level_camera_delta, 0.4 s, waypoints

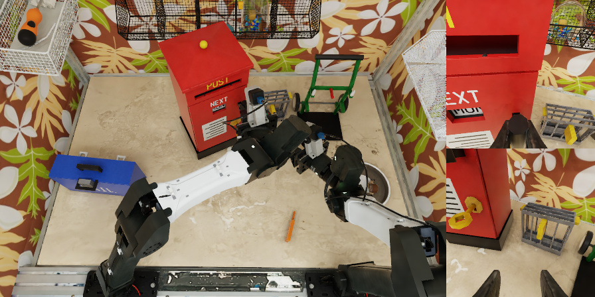R 187 705 383, -56 23 80, 82 0 58, 40. L 47 599 423, -32 21 92, 94 0 33, 17. Camera 855, -1 89 45, 100 2 0

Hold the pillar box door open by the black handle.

L503501479500517500494
